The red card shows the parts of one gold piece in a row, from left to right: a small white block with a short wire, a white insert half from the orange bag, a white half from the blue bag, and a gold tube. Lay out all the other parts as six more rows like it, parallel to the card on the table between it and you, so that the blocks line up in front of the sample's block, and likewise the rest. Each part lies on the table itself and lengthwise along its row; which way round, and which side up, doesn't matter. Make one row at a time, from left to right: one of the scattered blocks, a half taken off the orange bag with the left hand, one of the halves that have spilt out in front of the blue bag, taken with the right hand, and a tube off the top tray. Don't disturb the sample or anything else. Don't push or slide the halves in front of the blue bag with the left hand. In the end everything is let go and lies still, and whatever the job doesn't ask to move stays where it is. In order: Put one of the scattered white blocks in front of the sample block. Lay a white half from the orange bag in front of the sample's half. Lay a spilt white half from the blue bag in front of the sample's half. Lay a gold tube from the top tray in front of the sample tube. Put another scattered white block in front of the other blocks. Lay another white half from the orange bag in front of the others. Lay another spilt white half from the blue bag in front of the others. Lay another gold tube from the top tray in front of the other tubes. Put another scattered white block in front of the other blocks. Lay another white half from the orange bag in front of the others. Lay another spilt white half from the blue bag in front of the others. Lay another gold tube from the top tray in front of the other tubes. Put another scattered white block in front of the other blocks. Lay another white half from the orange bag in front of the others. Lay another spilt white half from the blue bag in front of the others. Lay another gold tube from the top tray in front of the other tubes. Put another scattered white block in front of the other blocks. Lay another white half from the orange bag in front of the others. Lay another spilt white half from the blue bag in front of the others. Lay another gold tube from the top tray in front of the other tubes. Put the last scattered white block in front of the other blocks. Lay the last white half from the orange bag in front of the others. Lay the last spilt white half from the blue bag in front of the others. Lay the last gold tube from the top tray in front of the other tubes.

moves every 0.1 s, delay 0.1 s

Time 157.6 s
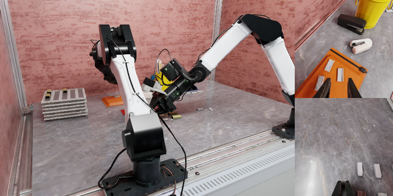C519 R500579431425559469464503593009 L473569504541564565584500446029

R474508493502505504500
R474509495502505504500
R480512496503505504500
R484512499503504504500
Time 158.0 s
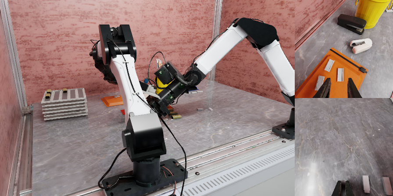C519 R495582427425560471466504594009 L473569504541564565584500446029

R486511501503504505500
R487507503502504506500
R489505504502503506500
R492504504502503506500
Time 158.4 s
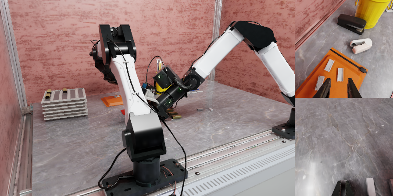C519 R494585427425560472467503594009 L473569504541564565584500446029

R495507505502503505500
R498510506502503504500
R499512505502503503500
R498511505502502503500
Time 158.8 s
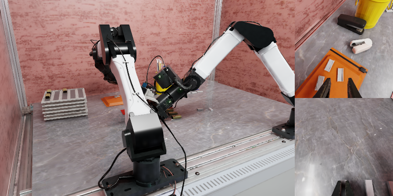C519 R494584427424559472467503594009 L473569504541564565584500446029

R496508504502502503500
R496508504502502503500
R496509503502502503500
R496509504502502503500
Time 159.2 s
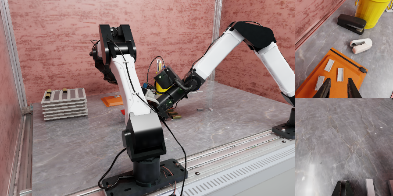C519 R494585427424558472467502594009 L473569504541564565584500446029

R497508504502502503500
R498504503502502502500
R497498502
R498499502
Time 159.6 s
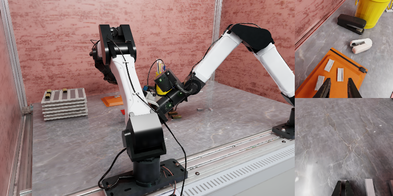C519 R493587428422557474469500595009 L473569504541564565584500446029

hold
hold
hold
hold
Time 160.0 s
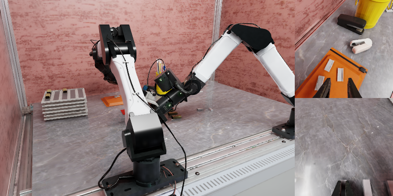C519 R493587428422557475469499595009 L473569504541564565584500446029

R501500499499500500528
R501499499499500500528
R501485499499500500517
R501470499
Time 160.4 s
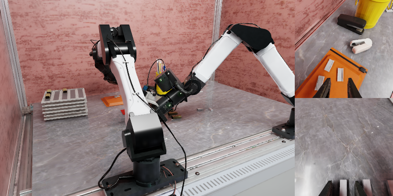C519 R493587428422557475470500595036 L473569504541564565584500446029

R507463506500500499500
R511454514
R516456523501500501500
R523467531501501501500
